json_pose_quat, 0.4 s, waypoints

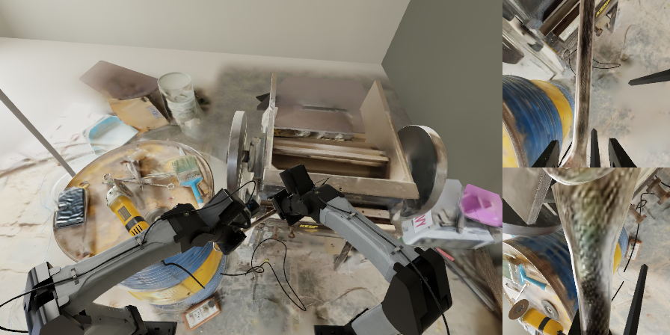R 344 -95 154, 40 30 -86, -70 -51 -50, 11. L 237 36 183, 34 -34 -88, -78 -62 -6, 44. Camera -60 4 838, 64 -1 -77, 2 -100 3
{"right": {"position": [0.344, -0.095, 0.154], "rotation": [0.233, -0.861, 0.436, -0.117], "gripper": 0.011}, "left": {"position": [0.237, 0.036, 0.183], "rotation": [0.083, 0.869, -0.427, 0.235], "gripper": 0.044}}

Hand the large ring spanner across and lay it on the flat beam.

{"right": {"position": [0.377, -0.209, 0.179], "rotation": [0.224, -0.803, 0.539, -0.115], "gripper": 0.000}, "left": {"position": [0.303, 0.131, 0.199], "rotation": [0.007, 0.960, -0.141, 0.243], "gripper": 0.038}}
